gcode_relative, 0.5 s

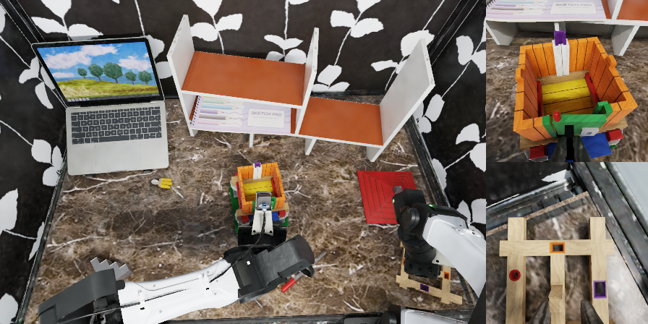R 137 -427 56, -26 -54 -80, -91 41 2, 28. L 260 -15 142, 87 -7 -49, -7 -100 0, 8. Camera 22 40 818, 49 -2 -87, -3 -100 1

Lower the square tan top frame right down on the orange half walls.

T1 G91 G1 X-2.9 Y-6.3 Z-9.4 A0.1 B-0.3 C0.0 S27.8
T2 G91 G1 X0.0 Y0.0 Z0.0 A0.0 B0.0 C0.0 S0.0
